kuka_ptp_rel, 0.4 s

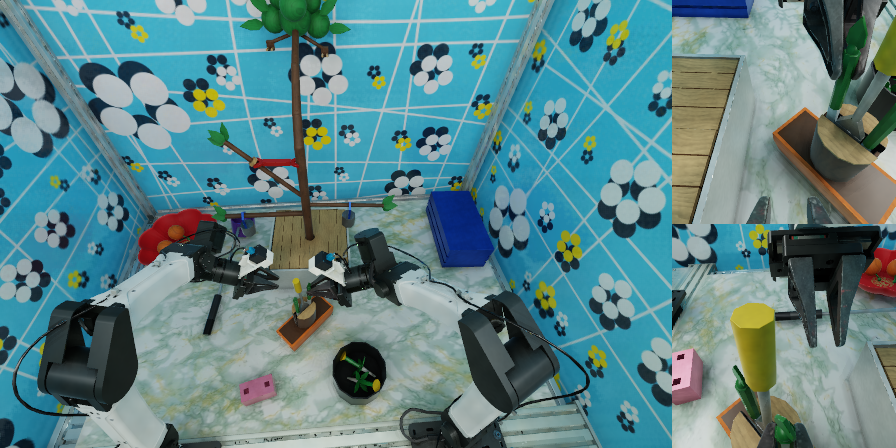R joints 26 94 56 -3 -56 -35, 299 -8 177, 2 93 -37, 100 -3 -3, 8. L joints -12 103 73 -41 58 68, 339 87 157, -1 -87 -50, -100 1 1, 19. Camera -65 -43 839, 65 -4 -76, -7 -100 -1

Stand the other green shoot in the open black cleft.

R: PTP_REL {A1 0.19, A2 0.69, A3 0.14, A4 -0.40, A5 0.30, A6 -0.14}
R: GRIP(0.0)
L: GRIP(19.0)
